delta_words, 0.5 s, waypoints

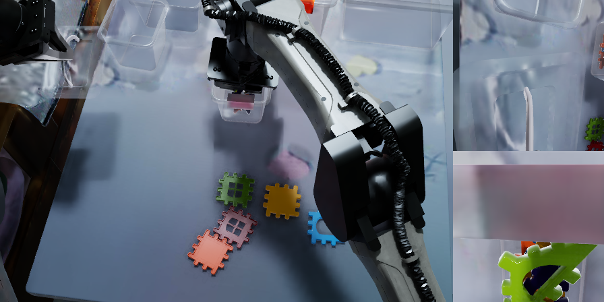R -5 680 475, -8 98 20, 99 11 -13, 16. L -248 553 448, 41 89 21, 91 -41 -4, 5. Camera 726, -4 88 47, 100 4 0

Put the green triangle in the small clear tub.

R left 3 down 2 away 1 tipleft 1 close 4 L right 0 close 5
